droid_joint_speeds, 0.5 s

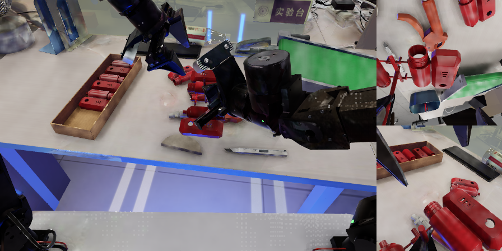R joints 50 70 31 18 15 -8, 273 -38 159, 76 55 -35, 63 -75 20, 4. L joints -31 103 99 -60 24 -115, 330 14 201, 10 -56 -82, 97 -13 21, 81. Camera -143 -15 491, 69 3 -73, 2 -100 -2

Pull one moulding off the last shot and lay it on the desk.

[0.00, 0.01, 0.00, 0.01, 0.00, 0.00, 1.00, 0.00, -0.01, 0.00, 0.00, 0.00, 0.00, 0.07]
